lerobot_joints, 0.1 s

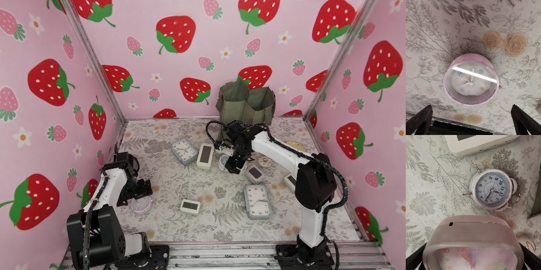R joints 34 111 95 -63 0 -27, 342 -73 124, 16 11 -98, 87 -49 9, 90. L joints 12 76 49 -63 0 -9, 200 349 84, 1 0 -100, 35 -94 1, 95. Camera -135 56 886, 65 2 -76, 0 -100 -2
{"right_j1.pos": 34.2, "right_j2.pos": 111.2, "right_j3.pos": 94.8, "right_j4.pos": -62.6, "right_j5.pos": 0.0, "right_j6.pos": -27.0, "right_grip.pos": 95, "left_j1.pos": 11.7, "left_j2.pos": 76.5, "left_j3.pos": 49.4, "left_j4.pos": -62.6, "left_j5.pos": -0.4, "left_j6.pos": -8.8, "left_grip.pos": 100}

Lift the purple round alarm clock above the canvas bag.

{"right_j1.pos": 32.3, "right_j2.pos": 106.5, "right_j3.pos": 99.0, "right_j4.pos": -62.7, "right_j5.pos": 0.0, "right_j6.pos": -24.4, "right_grip.pos": 52, "left_j1.pos": 11.9, "left_j2.pos": 78.2, "left_j3.pos": 48.0, "left_j4.pos": -60.4, "left_j5.pos": -0.5, "left_j6.pos": -15.4, "left_grip.pos": 100}
